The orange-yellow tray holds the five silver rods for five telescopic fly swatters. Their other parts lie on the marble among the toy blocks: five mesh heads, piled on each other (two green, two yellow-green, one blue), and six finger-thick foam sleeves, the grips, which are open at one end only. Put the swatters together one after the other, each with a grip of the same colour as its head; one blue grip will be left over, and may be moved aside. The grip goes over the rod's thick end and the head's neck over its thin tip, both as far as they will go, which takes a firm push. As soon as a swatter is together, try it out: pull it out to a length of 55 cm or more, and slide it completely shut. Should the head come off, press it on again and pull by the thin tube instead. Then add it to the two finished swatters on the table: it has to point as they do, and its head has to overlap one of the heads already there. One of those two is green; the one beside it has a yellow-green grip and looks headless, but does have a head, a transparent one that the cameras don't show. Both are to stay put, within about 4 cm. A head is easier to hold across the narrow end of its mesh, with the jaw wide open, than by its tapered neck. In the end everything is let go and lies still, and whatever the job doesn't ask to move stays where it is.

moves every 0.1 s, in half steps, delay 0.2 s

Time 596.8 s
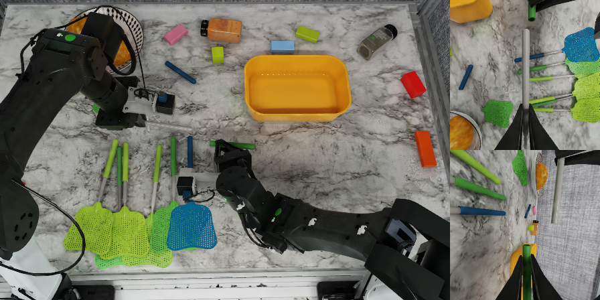C569 R498683327470537588496407537013 L460678333534594495482502402008

R484452518512506517500 L509498511
R482454516510504515500 L509500508
R481456515510502515500 L509500508
R481456515509502517500 L509500508
R483464512509502514500 L507500507
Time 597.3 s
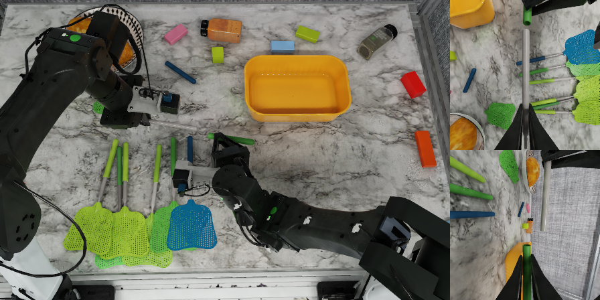C569 R498681329472534590498406535013 L461677333534594496483502402008

R490478507505500510500 L506500503
R494490503 L504500501
hold
hold
hold
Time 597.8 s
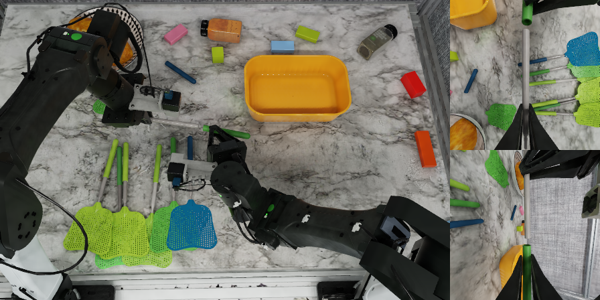C569 R496676330471528591504405531013 L462677334535594497483503401008

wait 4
R499500499
R497500494
R497500497
R496500496
hold
R498502496
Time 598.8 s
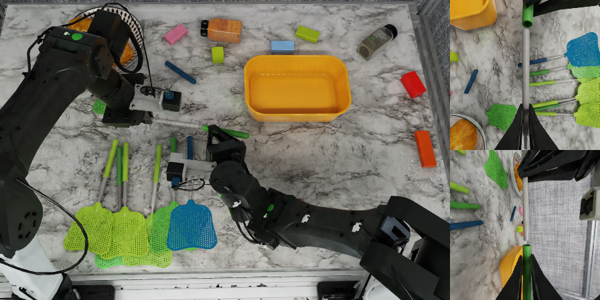C569 R495675330470528591505405531013 L462677334535594496483503401008

R500504497
R503504497
R501504499
hold
hold
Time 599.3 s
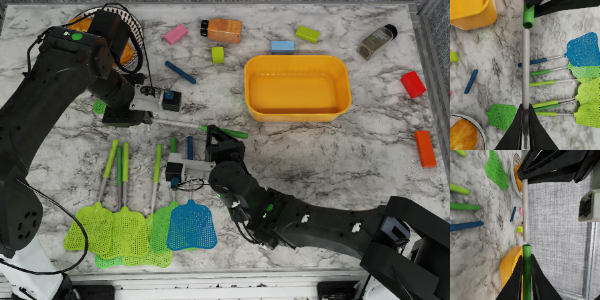C569 R495676330470529591505405531013 L462677334535594496483503401008

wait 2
L501500499501502501492
L504500498
L510500495501504501492
L511500494501506501492
L511500494
L510500498
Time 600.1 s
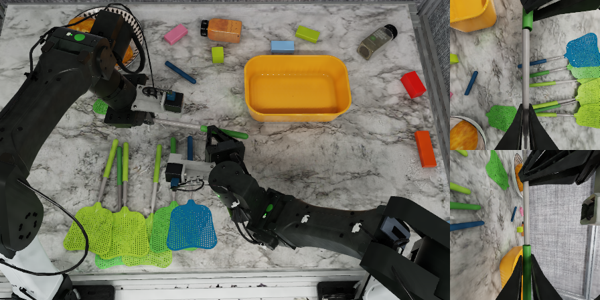C569 R495676330470529591505405532013 L464677333535594496481503402008

L511500500
L514500497
L511502497
L506502497
hold
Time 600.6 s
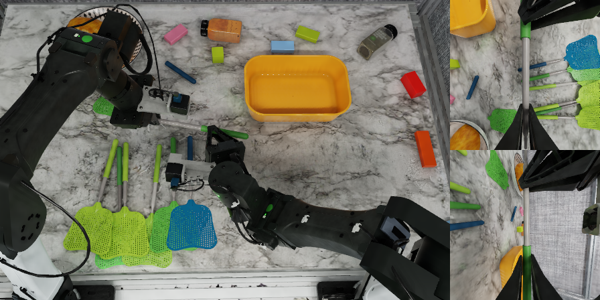C569 R495676330470529591504405531013 L466677333535594496479504402008

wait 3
L497500497
L496502499
L496502499
L496502499
L496500499
hold
hold
R496500499 L501500499500500497492
R491500497499496501500 L507500498500502494492
R486498495500494503500 L522498493498504493492
R480496492499490504500 L536496490497504489492
R480496492499490504500 L543496488497504489492
R483496495500492503500 L544494491498504490492
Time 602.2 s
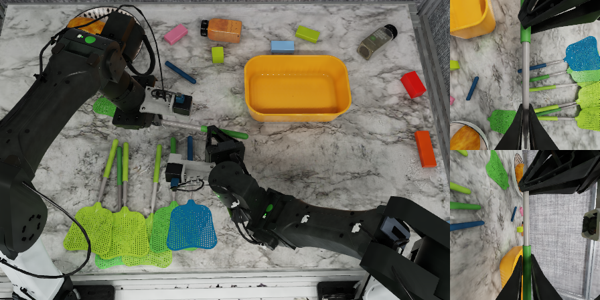C569 R495676330469529591504405532013 L468678333535594496479503402008

R487494496 L539494493500502492492
R489494498 L538492494500502492492
R489494498 L538494494500502492492
R489494498 L542494493500502492492
R489494498 L539494493501504490492
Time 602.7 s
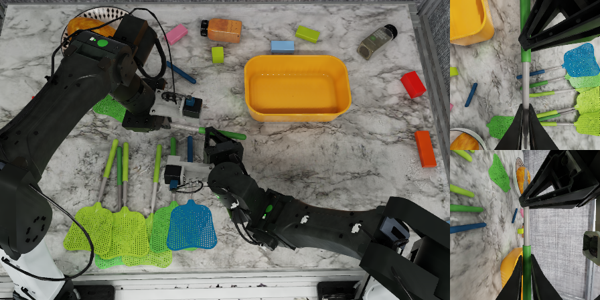C569 R494676329469529590504405532013 L472678332536593495479503402008

R486492498500494503500 L535494494500504489492
R484492496502494504500 L532492495500506489492
R486492498502494504500 L531494493500506489492
R487492496502494504500 L532492495500506489492
R487490496500494506500 L532492495501506487492
R487490496500494506500 L531492493500506489492
R487490496500494506500 L529492492500506489492
R487492496500494506500 L529492492500506489492
R489492498500496506500 L525494493500504489492
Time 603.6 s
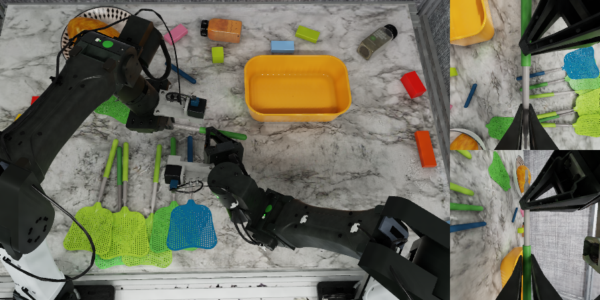C569 R494676329469529590504405532013 L474678331535594495480502402008

R489492498500496506500 L518494495498504490492
R489492498500496503500 L518494495498504490492
R489492498500496503500 L518494495498504490492
R489492498500496503500 L518494495498504490492
R489492498 L517494494498504490492
R489492498500496503500 L515494495498504490492
R489492498500496503500 L515494495498504490492
R489492498500496503500 L517494494498504490492
R489492498500496503500 L517494494498504490492
R489492498500496503500 L515494495498504490492
R489492498500496503500 L515494495498504490492
R481494494499492504504 L521494492498504490492
R474494490499488504500 L524492489497504489492
R460490482499480507500 L542486481495508482492
R444486475496474510500 L557480474492512476492
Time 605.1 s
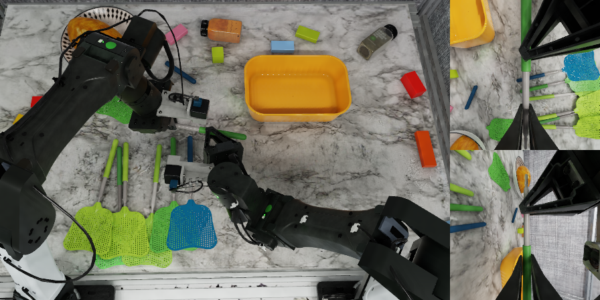C569 R494676329469529590504405532013 L474678331535593495480503402008

R432484467496468513500 L565476468490514469492
R426480462496464513500 L569470466490516466492
R419478455496460516500 L581464460487516461492
R409472445495454520500 L597454454487518455492
R415472448495456520500 L602454455488518457492
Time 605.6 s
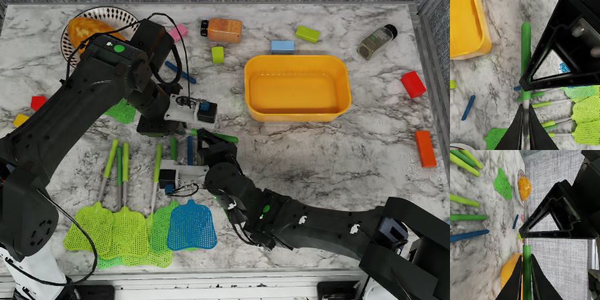C569 R489675327460530587502406533013 L480677327541591490476500403008

R410470447495454520500 L614452450487518455492
R407468444495452520500 L628450444486520454492
R404466441495450523500 L643448439487522452492
R400460440497448524500 L656442435488524451492
R397456440498448526500 L652438436491526448492
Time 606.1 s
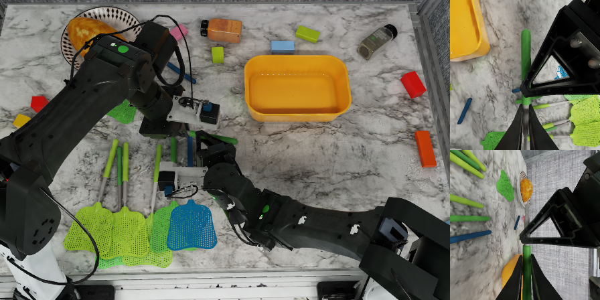C569 R489677327461532587501406535013 L481678327540591488478497403008

R394452437500448527500 L648436435492528447492
R392452438500446527500 L643434434492528444492
R392450438500446527500 L642434435492530444492
R390450436501446528500 L642434435494532442492
R390450436501446528500 L641434437494532442492
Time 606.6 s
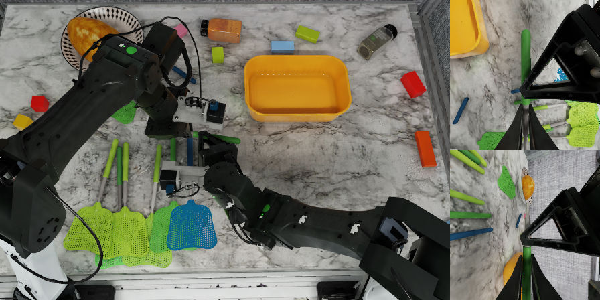C569 R491677328463533587501407536013 L482678327538592489481495402008

R392450438501446528500 L641434437494532442492
R389450438501446528500 L641434437494532442492
R390450436501446528500 L641434437494534442492
R392450438501446528500 L641434437494534442492
R390450436501446528500 L641434437494534442492
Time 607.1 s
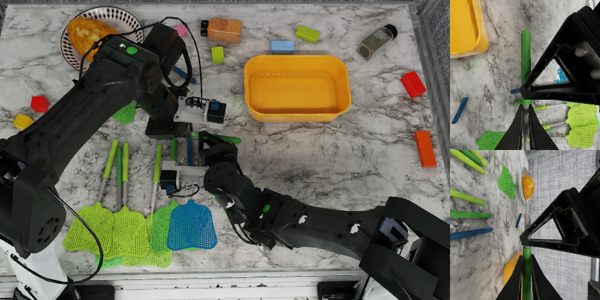C569 R491677328463533587501407536012 L483678327537592488482495402008

R390450436501444528500 L641434437494534442492
R389450438501444528500 L641434437494534442492
R390450436501444528500 L641434437494534442492
R390450436501444528500 L641434437494534442492
R500500500500500500500 L500500500500500500492
hold
R503502503 L497500500
hold
R501502501500498500490 L501500499500502497520
L500500497500502497520
R501504501 L499500499499502499516
R503504503 L498500487
R503502503 L497500486494502500500
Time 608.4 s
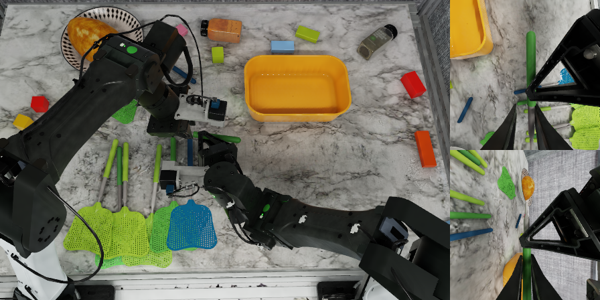C569 R490677328462533587501407536012 L483678329539592491481498402026

R503502503 L498500487494502500500
R503502503 L491488489494502500500
R504504501 L485478489494500500500
R527502503 L457458496494492500500
R551504501501500499490 L431442501494482503500
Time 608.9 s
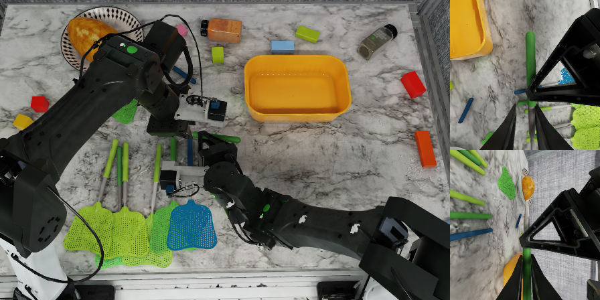C569 R490677328462532587502406535012 L483678329538592491480498402026

R609508500503502497490 L388448503495452506500
R661514497504508493490 L345460509501426514500
R667518502505514488490 L313498493501390528500
R637512505507514490490 L312530476499368537500
R584516504504512490490 L327562454493354543500
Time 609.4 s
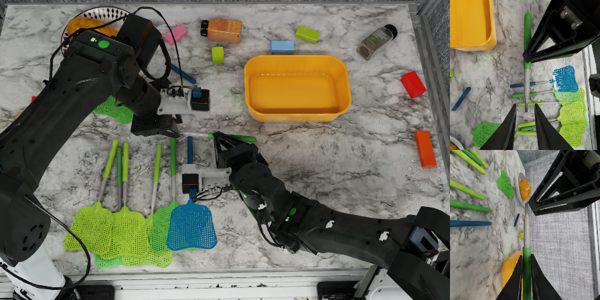C569 R505675327457528586505406533012 L471671325545589495505492400027

R558528499498512487490 L338574451492344547500
R545532501497514486490 L340580458493342546500
R550534502495516487490 L340580464492344544500
R551534504495518487490 L348580476496366540500
R551534504495520487490 L355578486499386537500
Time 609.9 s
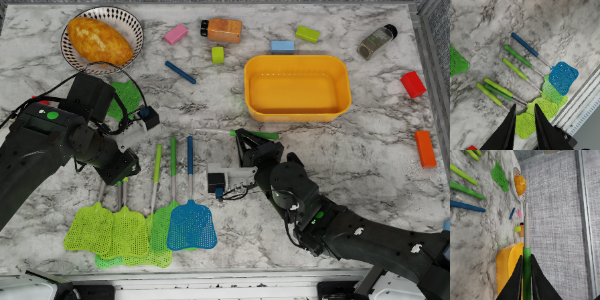C569 R508672327453524585505405530012 L452684307528595509574484435027

R547530505495518487490 L374562498504416534500
R536518506498516490490 L391546505507438531500
R526510505498512493490 L411522513511458529500
R514508502498508496490 L421510514511470529500
R507506501 L427504511508478529500
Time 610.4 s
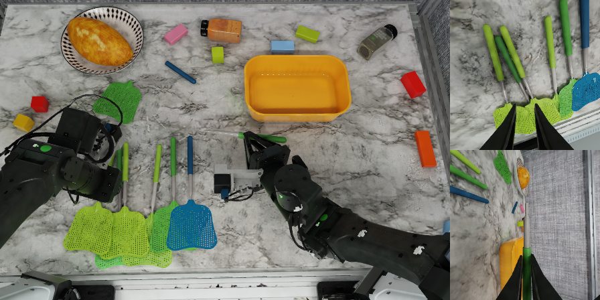C569 R514676327460528587503405531012 L441696303519598512595485473027

R503504500 L428504507507480531500
L427504503505480530500
L427504503505480530500
L434504501504484528500
L448504501502490527500
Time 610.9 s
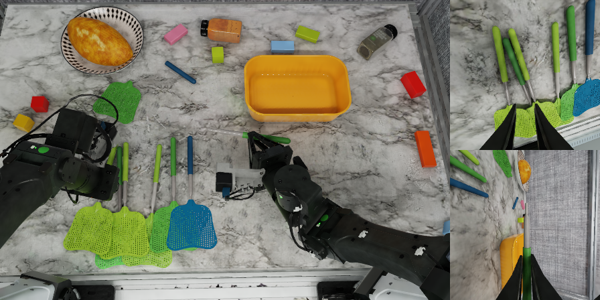C569 R515676327462529588502405532012 L439696305517597515597486478027

L459506500501494523500
L467504500501496520500
L474504498501496514500
L483502498500498511500
L490500499
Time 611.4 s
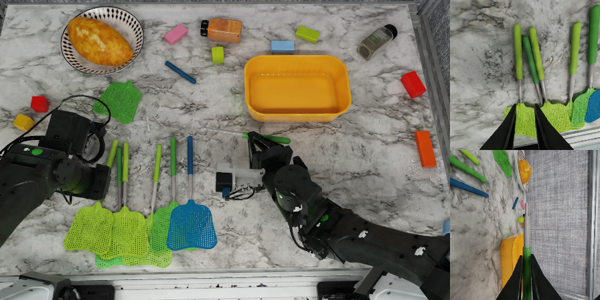C569 R515676327462529588502405532012 L434696305508598516598495482027

L497500500
L501498501
hold
L504498501
hold
